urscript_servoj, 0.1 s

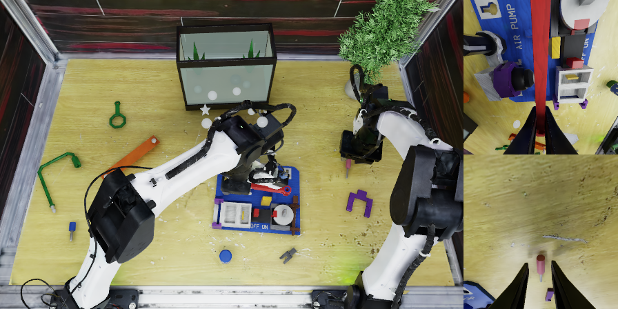R joints -7 117 82 -53 -1 7, 375 -346 24, 1 0 -100, -24 -97 0, 34. L joints -51 127 112 -74 0 49, 278 -27 87, 0 0 -100, -99 15 0, 10. Camera 4 -5 857, 42 -1 -91, 0 -100 1
servoj([-0.1195, 2.0507, 1.4329, -0.9310, -0.0097, 0.1220]) # right
rq_move(158) # right
servoj([-0.8864, 2.2166, 1.9513, -1.2976, 0.0045, 0.8501]) # left
rq_move(228) # left

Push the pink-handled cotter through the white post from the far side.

servoj([-0.1221, 2.0562, 1.4025, -0.9055, -0.0133, 0.1209]) # right
rq_move(156) # right
rq_move(255) # left
